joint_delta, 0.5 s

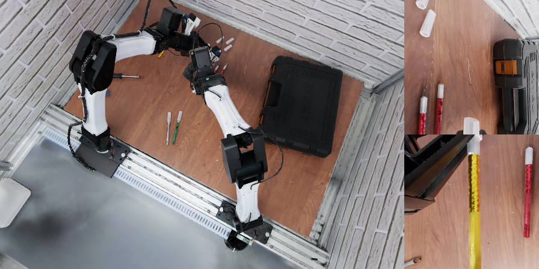R joints 45 123 100 -25 -3 52, 399 114 122, 42 51 -75, 3 -83 -55, 6. L joints -8 120 82 -2 39 -45, 518 121 116, 49 -71 -50, 5 -56 83, 10. Camera 11 -130 908, 23 12 -97, 47 -88 0

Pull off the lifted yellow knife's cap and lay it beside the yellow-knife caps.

R529494501466474488494 L540622713396427547490
